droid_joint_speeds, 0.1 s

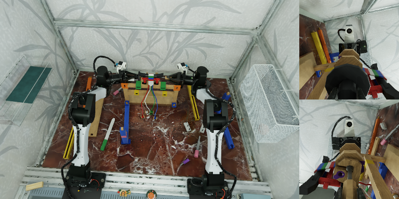R joints 4 141 105 36 -81 81, 542 -99 196, 8 100 2, 17 1 -99, 17. L joints -4 134 94 48 72 -84, 541 99 196, 23 -97 3, -19 -2 98, 22. Camera -155 -23 967, 57 3 -82, 6 -100 0

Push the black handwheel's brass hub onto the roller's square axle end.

[0.00, 0.00, 0.00, 0.00, 0.00, 0.00, 1.00, -0.04, -0.01, -0.01, -0.02, -0.03, 0.01, 1.00]
